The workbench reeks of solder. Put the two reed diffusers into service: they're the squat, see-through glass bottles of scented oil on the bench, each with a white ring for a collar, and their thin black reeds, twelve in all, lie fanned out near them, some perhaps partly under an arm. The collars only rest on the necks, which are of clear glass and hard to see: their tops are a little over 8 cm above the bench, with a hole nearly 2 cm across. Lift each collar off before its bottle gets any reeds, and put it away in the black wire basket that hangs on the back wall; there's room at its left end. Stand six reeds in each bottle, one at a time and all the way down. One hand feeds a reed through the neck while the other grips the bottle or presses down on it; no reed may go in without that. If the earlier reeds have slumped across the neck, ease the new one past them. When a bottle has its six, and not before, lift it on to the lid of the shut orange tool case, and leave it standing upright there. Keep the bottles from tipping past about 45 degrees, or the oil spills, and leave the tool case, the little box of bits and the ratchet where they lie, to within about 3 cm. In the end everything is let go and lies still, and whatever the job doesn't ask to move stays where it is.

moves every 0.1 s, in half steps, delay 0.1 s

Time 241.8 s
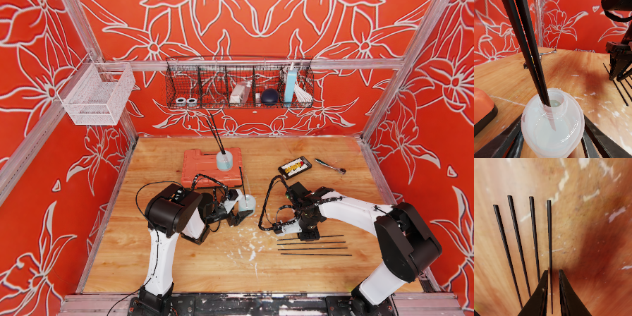C550 R561718338500600501492499600016 L511709366588519543544498410068

R503514493
R504514491
R504514491
R506512491
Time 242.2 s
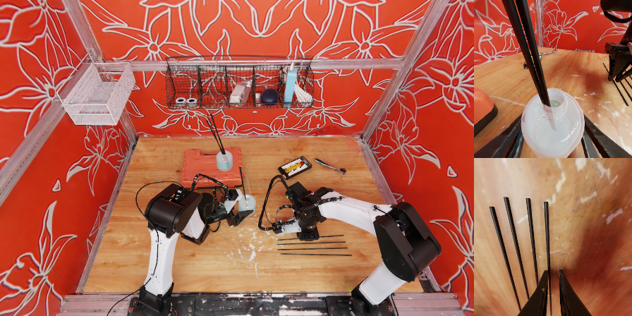C550 R561719339499600502492498600016 L511709366588519543544498410068

R505510493
R501504496
hold
hold
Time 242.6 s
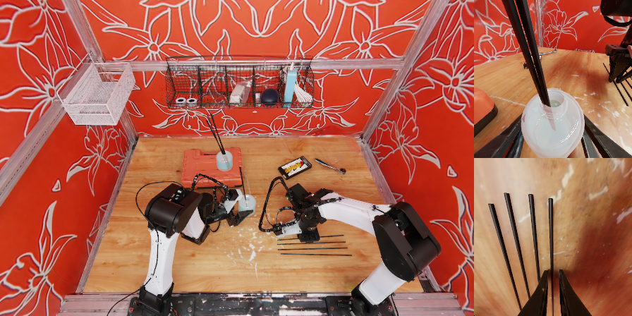C550 R561720338500600501492499600016 L511709366588519543544498410068

R502502500500502500484
R502502500500502500484
R501502496
R501502496
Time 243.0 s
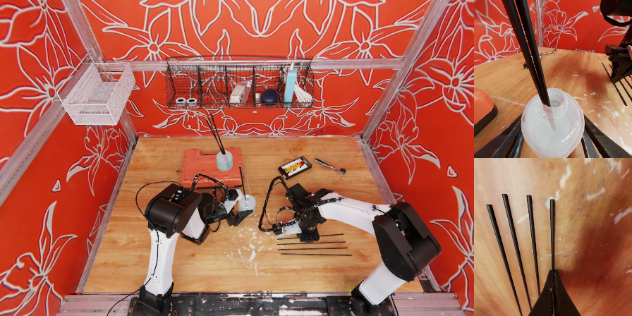C550 R561720338500600502492498600002 L511709366588519543544498410068

R501502496
R503502495
R503502495
R503502495
R503482495499500496499
R503462495500500490499
R504422497501502494499
R500386502502502498499
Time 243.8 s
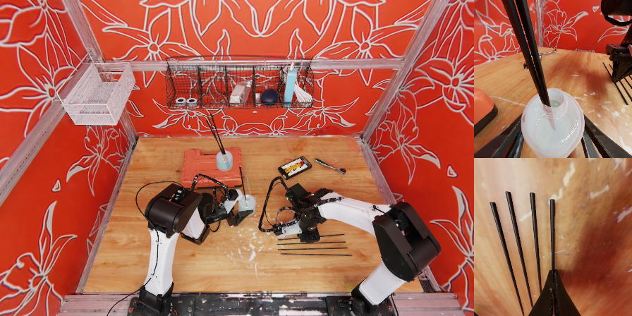C550 R562718338501600500492500600002 L511709366588519543544498410068

R488374513507508515499
R476376515510514529499
R468390514507516537499
R463394518509520543499
